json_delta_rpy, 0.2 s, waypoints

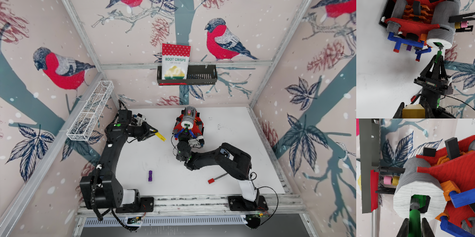R 374 10 187, 98 -21 -1, -3 -11 -99, 13. L 320 195 252, 36 -70 -62, 12 -63 77, 19. Camera -124 54 897, 64 1 -77, -1 -100 -2

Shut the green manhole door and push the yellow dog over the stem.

{"right": {"position": {"x": 5.0, "y": 5.5, "z": -9.2}, "rotation": {"roll": 5.7, "pitch": -1.8, "yaw": 1.9}, "grip": 0.00}, "left": {"position": {"x": 0.2, "y": 0.0, "z": 0.1}, "grip": 0.06}}
